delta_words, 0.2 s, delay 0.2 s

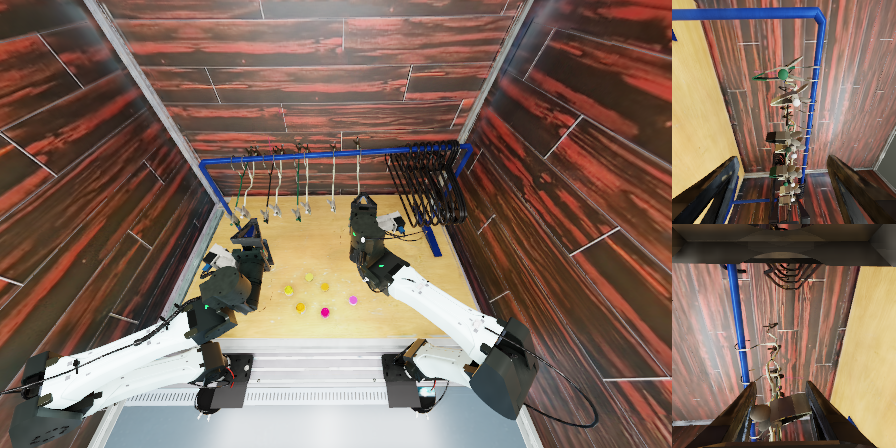R 77 439 429, 10 3 99, 0 100 -3, 53. L -209 447 321, -6 -3 100, 2 -100 -3, 90. Camera 796, 0 79 62, 100 0 0

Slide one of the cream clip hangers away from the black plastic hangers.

R right 1 up 1 near 1 tipaway 0 close 11 L right 0 open 1
